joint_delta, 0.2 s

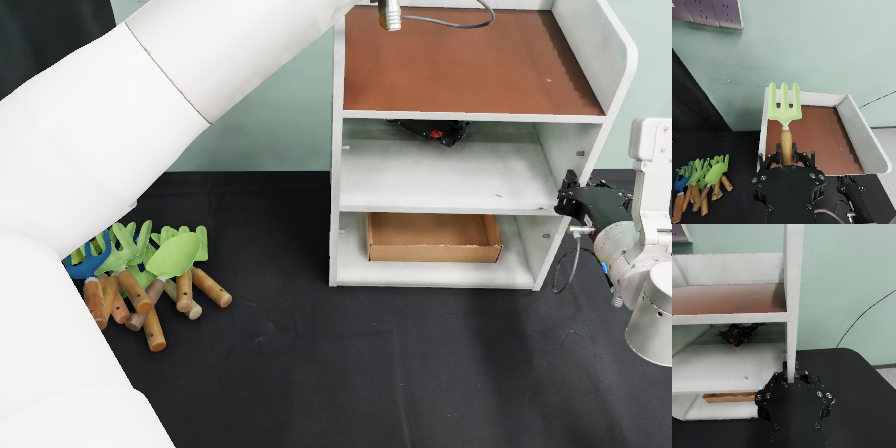R joints 11 13 -27 -111 24 33 -38, 553 -149 216, 98 -5 -21, -5 -100 0, 11. L joints -94 35 65 -96 -134 33 77, 591 113 446, 81 -12 -57, -4 -99 15, 21. Camera 0 197 719, 69 -5 -72, -4 -100 3

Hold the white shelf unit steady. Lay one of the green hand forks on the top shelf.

R500500500500500500500489 L500474551506513472491479
